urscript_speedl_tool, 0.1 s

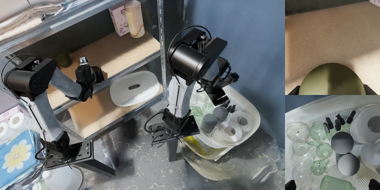R 264 743 437, 41 90 13, 30 1 -96, 95. L -373 679 600, -17 43 89, 98 1 18, 78. Camera 1046, -12 84 53, 99 14 0

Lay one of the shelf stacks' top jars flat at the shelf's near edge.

speedl(in_tool([0.000, 0.000, 0.000, 0.00, 0.00, 0.00]), a=5) # right
rq_move(0) # right
speedl(in_tool([-0.004, 0.002, -0.001, 0.00, 0.00, 0.00]), a=5) # left
rq_move(154) # left
